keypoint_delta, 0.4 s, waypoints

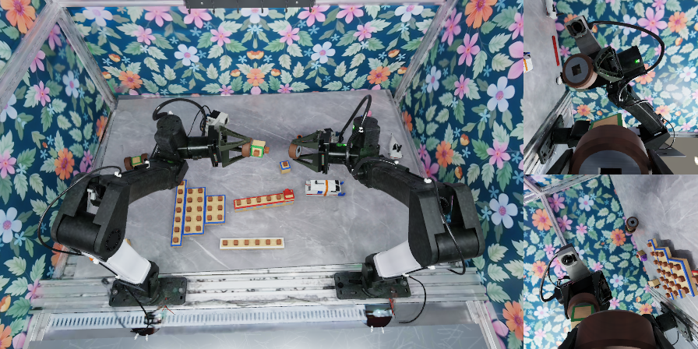R 104 665 478, -96 19 22, 10 92 -37, 52. L -39 618 454, 100 1 6, 1 -100 -1, 52. Camera 877, 1 86 51, 100 -1 0

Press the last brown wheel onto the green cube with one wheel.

R487471482496495430482423480 L500501501500540499501458498
